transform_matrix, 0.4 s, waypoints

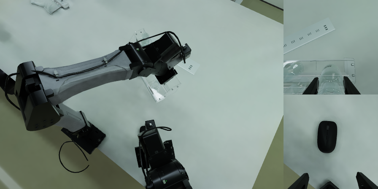R 111 -65 111, 16 17 -97, 72 -69 0, 81. L 391 51 172, 53 -25 -81, -44 -90 -1, 43. Camera 104 -17 698, 25 18 -95, 58 -81 0
right matrix: 0.671 0.723 0.165 0.111 0.703 -0.691 0.167 -0.065 0.235 0.004 -0.972 0.111; gripper: 0.081
left matrix: 0.727 -0.441 0.526 0.391 -0.362 -0.897 -0.252 0.051 0.583 -0.007 -0.812 0.172; gripper: 0.043

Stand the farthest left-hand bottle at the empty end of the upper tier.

right gripper: 0.083
left matrix: 0.776 -0.442 0.450 0.397 -0.383 -0.897 -0.222 0.049 0.502 0.000 -0.865 0.133; gripper: 0.030
